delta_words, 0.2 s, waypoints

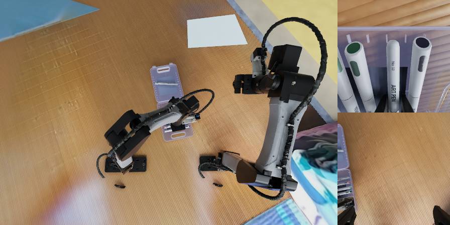R 292 578 296, 0 88 47, 100 -1 1, 93. L 33 863 207, -2 100 -2, 21 -1 -98, 17. Camera 878, 0 95 30, 100 0 0

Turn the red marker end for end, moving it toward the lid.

R right 0 L left 4 down 9 near 2 tipnear 1 tipleft 2 close 14
